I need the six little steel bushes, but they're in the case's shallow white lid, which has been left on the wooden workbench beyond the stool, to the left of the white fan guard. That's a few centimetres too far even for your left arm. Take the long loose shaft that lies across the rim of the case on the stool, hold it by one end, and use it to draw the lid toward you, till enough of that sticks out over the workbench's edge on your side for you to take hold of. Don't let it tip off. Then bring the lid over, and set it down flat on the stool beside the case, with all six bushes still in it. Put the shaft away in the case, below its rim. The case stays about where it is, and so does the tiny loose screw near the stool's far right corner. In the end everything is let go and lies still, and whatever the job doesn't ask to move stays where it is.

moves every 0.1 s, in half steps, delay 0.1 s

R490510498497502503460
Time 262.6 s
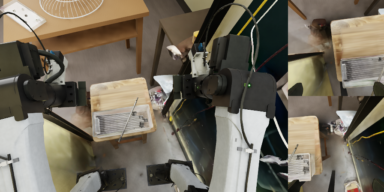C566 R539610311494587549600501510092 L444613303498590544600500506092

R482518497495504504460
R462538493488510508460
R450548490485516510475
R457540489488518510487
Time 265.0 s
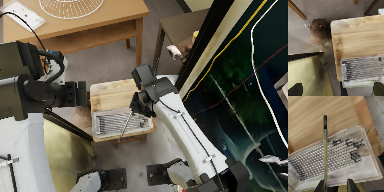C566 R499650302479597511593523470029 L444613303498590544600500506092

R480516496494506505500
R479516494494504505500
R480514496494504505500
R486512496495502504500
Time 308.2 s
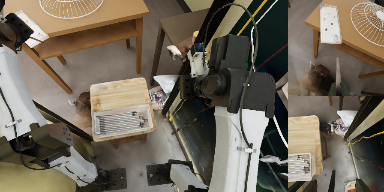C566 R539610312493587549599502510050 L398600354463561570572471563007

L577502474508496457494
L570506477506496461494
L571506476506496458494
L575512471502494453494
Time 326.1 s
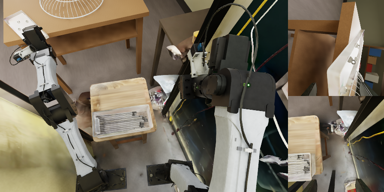C566 R539610312493587549599502510050 L367652392431540561472408528056

L494510508
L497508505
L500504503
hold
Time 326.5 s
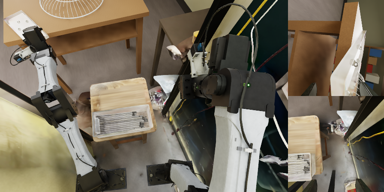C566 R539610312493587549599502510050 L365654392431540560472408528056

hold
hold
L500500503502504499460
L501500502502502499460
L501500502502502499466
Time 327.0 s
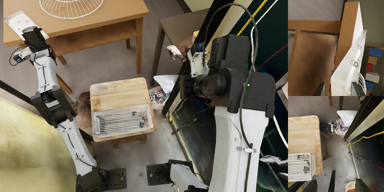C566 R539610312493587549599502510050 L365654392432540561471408528026

L501500502502500499483
L501500502500500500487
L500498500501500502487
L500498500501500502487
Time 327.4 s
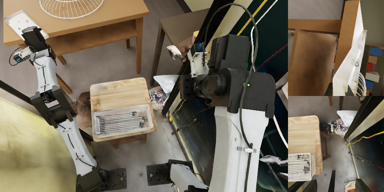C566 R539610312493587549599502510050 L365654393432540562471408528014

hold
hold
hold
hold
hold
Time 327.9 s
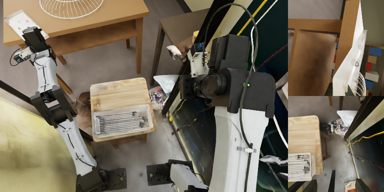C566 R539610312493587549599502510050 L365654393432539562472408528014

hold
hold
hold
hold
hold
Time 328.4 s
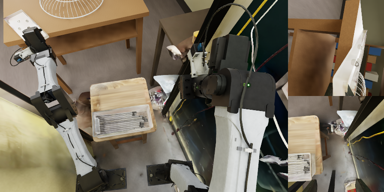C566 R539610312493587549599502510050 L365654393432539562472408527014

L502496499
hold
hold
L502492499
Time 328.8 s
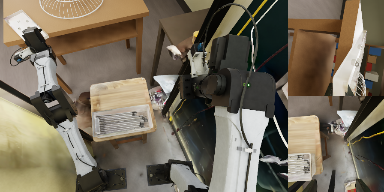C566 R539610312493587549599502510050 L365654393432539562472408528014

L503488497
L506476492
L511466488
L525458476502506499490
L538450465504510502490
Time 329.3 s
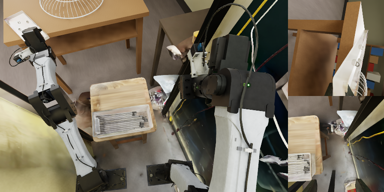C566 R539610312493587549599502510050 L367654391433542561471409530014

L555448456507516502490
L563448454508522504490
L558446464508520504490
L561446467510522502490
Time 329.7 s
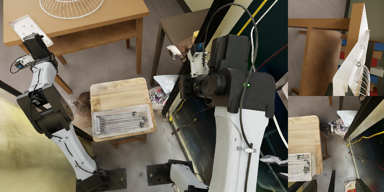C566 R539610312493587549599502510050 L374654381438544564472410534014

L565446466511524504490
L563448470513524502490
L569446473513530502490
L576448478514534504490
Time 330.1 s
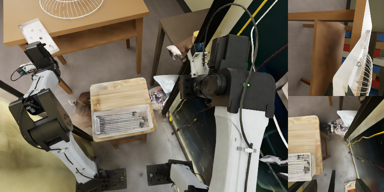C566 R539610312493587549599502510050 L384653372445545570475411538013

L566448486514532504490
L572448492514536504490
L580450492513544502490
L567454498513536502490
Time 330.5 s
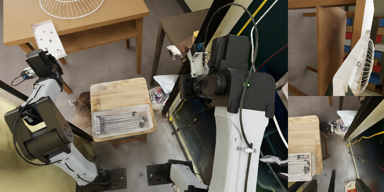C566 R539610312493587549599502510050 L394652366458545578480411541013

L571452500514540504490
L578452496514544504490
L565456500513538502490
L569454501515542503490
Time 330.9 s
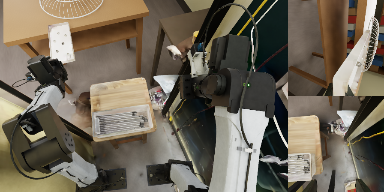C566 R539610312493587549599502510050 L405652362474546585487411544013

L577456498515548503490
L584464494513554502490
L582464498514558501490
L580466498514558501490
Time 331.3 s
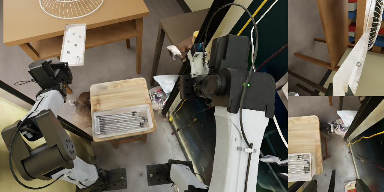C566 R539610312493587549599502510050 L415651360493544589496410544013

L578472496511560501490
L576478493511560501490
L573476493514560501490
L566480491514560501490
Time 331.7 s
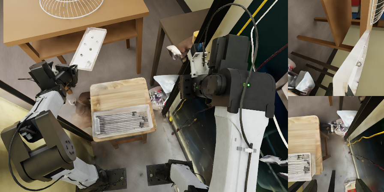C566 R539610312493587549599502510050 L427653357519545587507411544013

L562490489513562500490
L555494490514562501490
L549500493517562501490
L545510491520562502490
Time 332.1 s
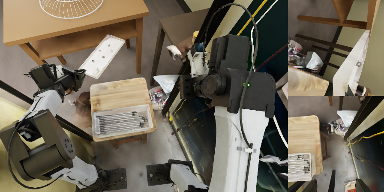C566 R539610312493587549599502510050 L436656352543546577517411543013

L542512488520562502490
L534512484523560502490
L528512484527558504490
L517514480529556504490
